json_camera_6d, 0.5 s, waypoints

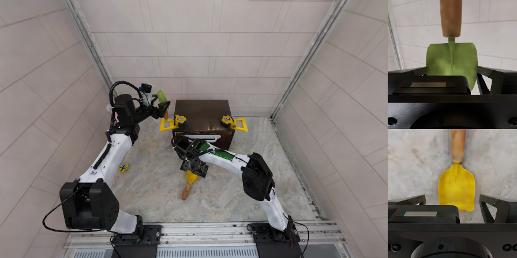R 2 234 769, -2 64 77, -94 -28 20, 85. L -147 -135 663, 59 -58 56, -80 -48 35, 72. Camera 811, 0 -64 -77
{"right": {"position": [0.002, 0.234, 0.769], "rotation": [-0.338, 0.720, -0.606, -0.941, -0.276, 0.198], "gripper": 0.085}, "left": {"position": [-0.147, -0.135, 0.663], "rotation": [-0.073, 0.658, 0.750, -0.803, -0.484, 0.347], "gripper": 0.072}}

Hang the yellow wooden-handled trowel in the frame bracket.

{"right": {"position": [0.000, 0.251, 0.817], "rotation": [-0.343, 0.716, -0.609, -0.939, -0.261, 0.223], "gripper": 0.087}, "left": {"position": [-0.148, -0.117, 0.693], "rotation": [-0.083, 0.694, 0.715, -0.804, -0.471, 0.363], "gripper": 0.032}}
